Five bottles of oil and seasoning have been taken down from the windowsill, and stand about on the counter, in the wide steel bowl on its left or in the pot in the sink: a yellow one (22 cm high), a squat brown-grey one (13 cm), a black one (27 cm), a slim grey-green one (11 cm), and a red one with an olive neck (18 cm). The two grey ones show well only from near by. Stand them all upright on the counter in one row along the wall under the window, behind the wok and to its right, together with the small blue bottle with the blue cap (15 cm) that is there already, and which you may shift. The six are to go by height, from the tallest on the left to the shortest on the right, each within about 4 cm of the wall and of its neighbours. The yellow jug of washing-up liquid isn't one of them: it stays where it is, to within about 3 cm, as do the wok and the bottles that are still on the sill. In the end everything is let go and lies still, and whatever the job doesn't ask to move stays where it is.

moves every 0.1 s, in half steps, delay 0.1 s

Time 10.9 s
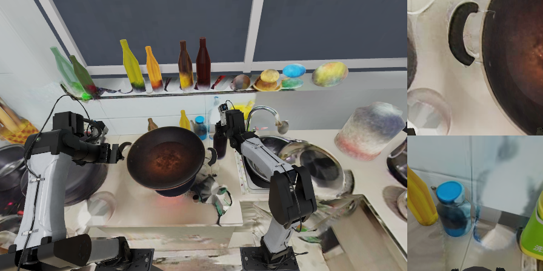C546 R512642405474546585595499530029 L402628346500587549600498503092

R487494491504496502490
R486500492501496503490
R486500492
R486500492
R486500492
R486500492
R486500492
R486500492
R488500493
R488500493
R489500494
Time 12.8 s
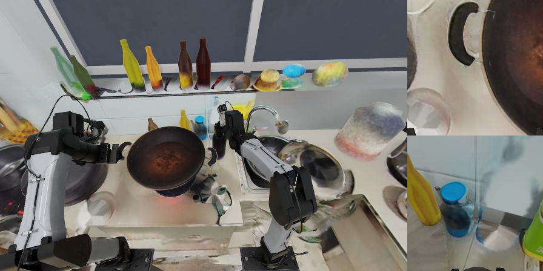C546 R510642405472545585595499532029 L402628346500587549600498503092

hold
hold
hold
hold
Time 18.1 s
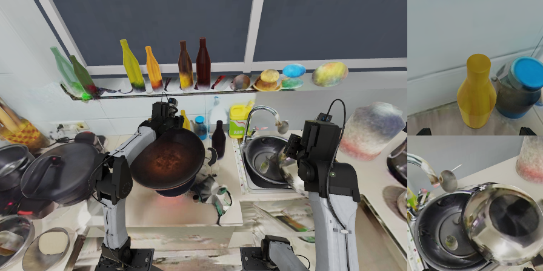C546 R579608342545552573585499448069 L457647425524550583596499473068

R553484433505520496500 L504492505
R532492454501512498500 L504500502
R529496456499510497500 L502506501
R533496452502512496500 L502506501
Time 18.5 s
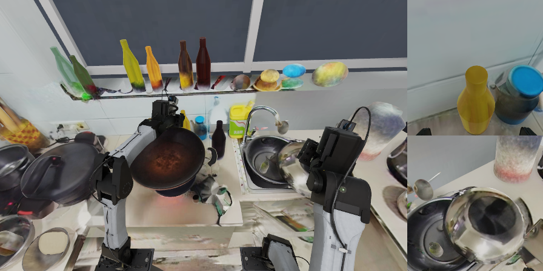C546 R586605333554548569579500438069 L457645425524548585596500473068

R540494444502516496500
R527498455502510496500
R518502467499506497500
R516506475498504499500
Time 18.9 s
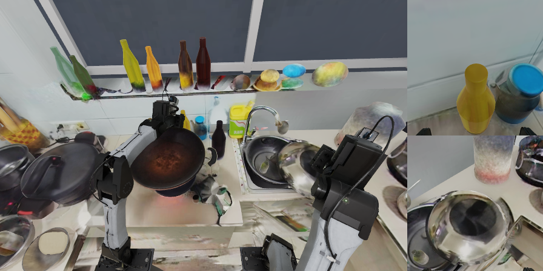C546 R594603323563545563570500429069 L457646426524548584596500473068

R516510479498504499500
R511510483
R508506486498500499500
R507504492499500497500
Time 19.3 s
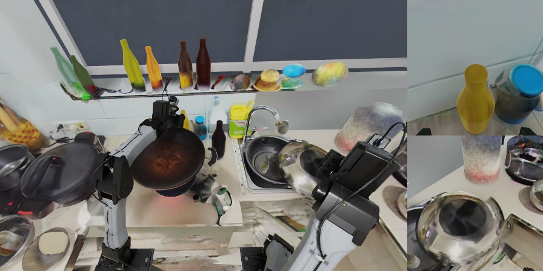C546 R597603318567545559566500425069 L457646426524548584596500473068

R507504492
R508504489501502498500
R508502489
R505502496501500498500
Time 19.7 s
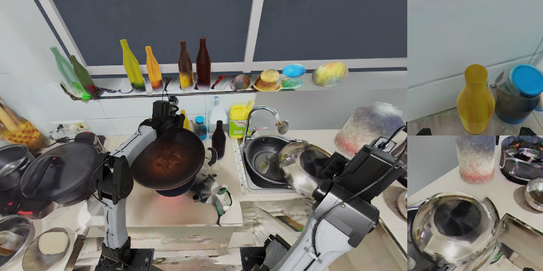C546 R598603315569544557564500423069 L457646426524548584596500473068

R502504501
R500504504
R500504504
R501504503
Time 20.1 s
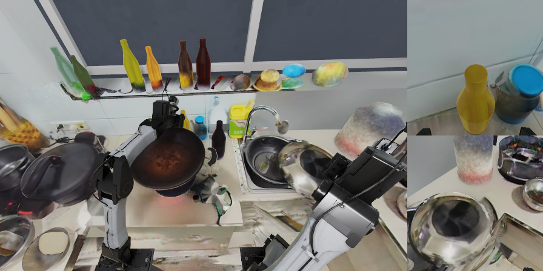C546 R599603315569544557564500423069 L458646426524548584596500473068

R501504503
R501502503
R499500502
hold
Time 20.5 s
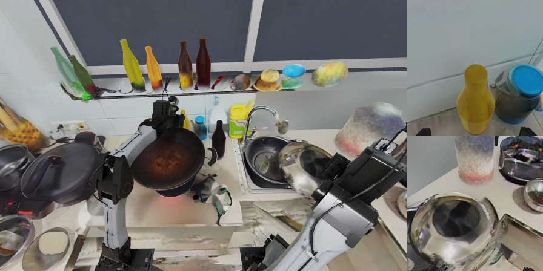C546 R599603315569544558564500423069 L458646426524548584596500473068

hold
L505508521
L511516542
L518532555
L517548553
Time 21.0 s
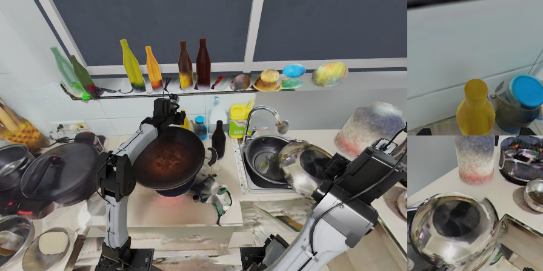C546 R599603315569544558564500424069 L459644430524546585596500473068

L513546546
L511532538
L507518524
L506516519
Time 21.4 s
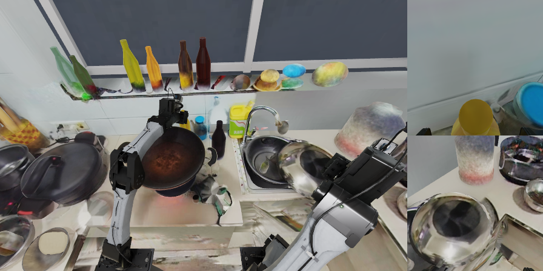C546 R599603315569544558564500424069 L461650438524548585596500473068

L506518519
L506522519
L505528516
L506528515
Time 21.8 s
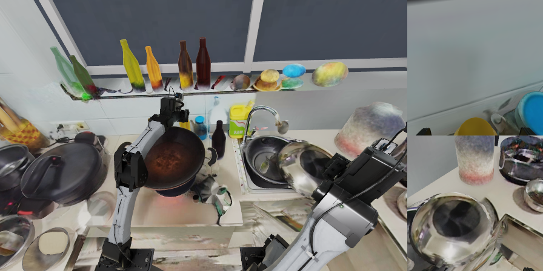C546 R599603315569544558564500424069 L462651441524547585596500473068

L506524515
L504522514
L502520508
L500520504
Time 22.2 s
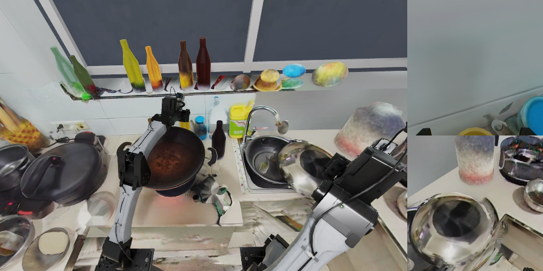C546 R599603315569544558564500424069 L463652443524547585596500473068

L499518502
L499516502
L499516502
L499518502
L499518502
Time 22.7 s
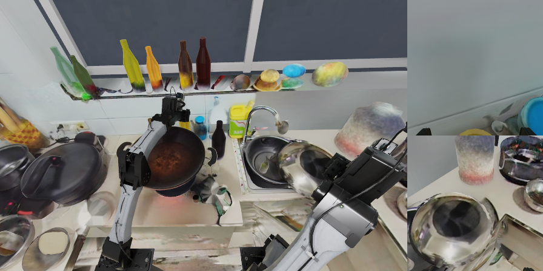C546 R599603315569544558564500424069 L463652443524547585596500473068

L500514500
L500506500
hold
hold
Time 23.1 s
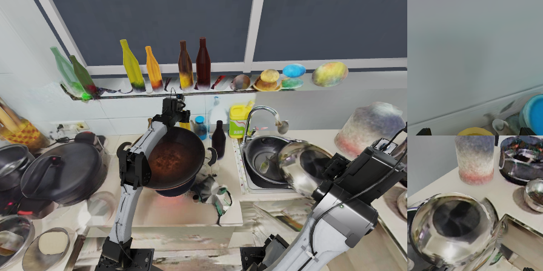C546 R599603315569544558564500424069 L463654443524548584596500473068

hold
hold
hold
L500498500501500498460
L500498500501500498460
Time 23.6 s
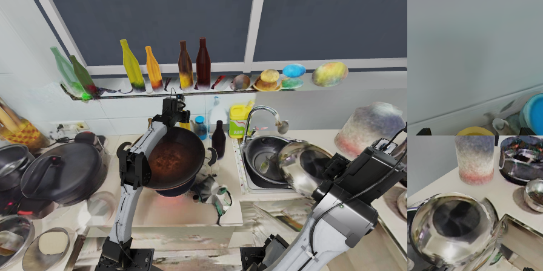C546 R599603315569544558564500424069 L463655443524548584596500473057

L500500500500502500466
L500500500500502500483
L500500500500502500487
L500500500501500498487
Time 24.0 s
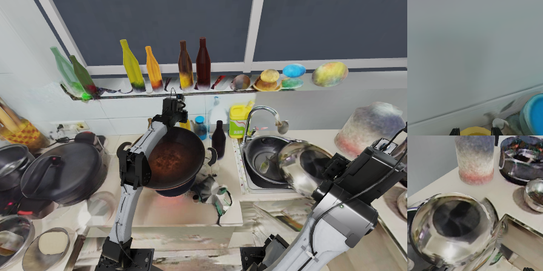C546 R599603315569544558564500424069 L463654443524548584596500473025

L500500500501500498488
L499482497503500499490
L498464495505500498490
L482458492505496498490
L467454489505490498490
L441452486505484498490
L420448484504478497490
L399452488503472499490
L389454494504470500490
